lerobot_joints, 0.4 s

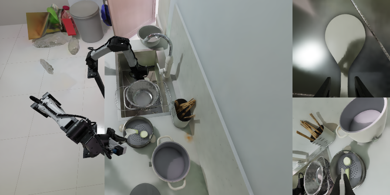R joints -44 51 55 -48 -37 11, 247 -406 481, 82 4 -56, -34 -76 -56, 4. L joints -13 146 70 -7 -8 -42, 389 247 39, 17 11 -98, 50 -87 -1, 39. Camera 324 -612 1245, 7 49 -87, 99 -14 0
{"right_j1.pos": -43.7, "right_j2.pos": 51.5, "right_j3.pos": 54.6, "right_j4.pos": -48.1, "right_j5.pos": -37.0, "right_j6.pos": 11.3, "right_grip.pos": 5, "left_j1.pos": -12.8, "left_j2.pos": 145.5, "left_j3.pos": 70.4, "left_j4.pos": -6.7, "left_j5.pos": -8.3, "left_j6.pos": -41.9, "left_grip.pos": 42}

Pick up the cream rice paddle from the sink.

{"right_j1.pos": -43.8, "right_j2.pos": 51.5, "right_j3.pos": 54.6, "right_j4.pos": -48.1, "right_j5.pos": -37.0, "right_j6.pos": 11.3, "right_grip.pos": 0, "left_j1.pos": -13.1, "left_j2.pos": 147.0, "left_j3.pos": 71.0, "left_j4.pos": -6.0, "left_j5.pos": -8.0, "left_j6.pos": -42.1, "left_grip.pos": 42}
